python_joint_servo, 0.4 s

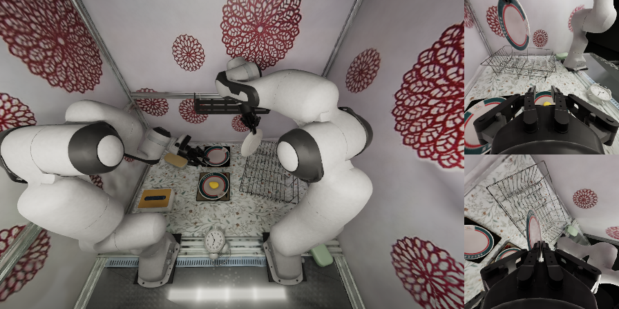R joints 19 7 3 -96 -10 77 24, 463 -169 380, -34 -30 -89, -65 -61 46, 5. L joints 6 1 -9 -142 -62 105 92, 389 95 218, -23 -85 -48, -97 22 8, 35. Camera -127 -51 896, 64 -1 -77, -1 -100 0
right.servo_j([0.324, 0.114, 0.060, -1.678, -0.168, 1.346, 0.422])
right.gripper.move(0.005)
left.servo_j([0.112, 0.022, -0.152, -2.472, -1.090, 1.838, 1.613])
left.gripper.move(0.035)

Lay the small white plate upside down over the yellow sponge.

right.servo_j([0.345, 0.145, 0.072, -1.650, -0.067, 1.320, 0.649])
right.gripper.move(0.000)
left.servo_j([0.156, 0.113, -0.116, -2.409, -1.141, 1.652, 1.674])
